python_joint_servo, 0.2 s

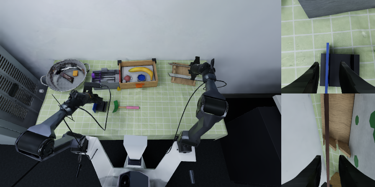R joints -16 97 -70 25 31 64, 445 -372 168, 64 5 -77, -76 14 -63, 21. L joints -16 68 -33 7 33 -16, 254 240 115, 44 -3 -90, -10 -100 -1, 25. Camera -142 -29 938, 46 -2 -89, 0 -100 2
right.servo_j([-0.274, 1.695, -1.214, 0.438, 0.546, 1.117])
right.gripper.move(0.021)
left.servo_j([-0.281, 1.179, -0.580, 0.123, 0.582, -0.283])
left.gripper.move(0.025)

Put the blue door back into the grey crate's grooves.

right.gripper.move(0.020)
left.servo_j([-0.264, 1.127, -0.556, 0.091, 0.584, -0.239])
left.gripper.move(0.026)
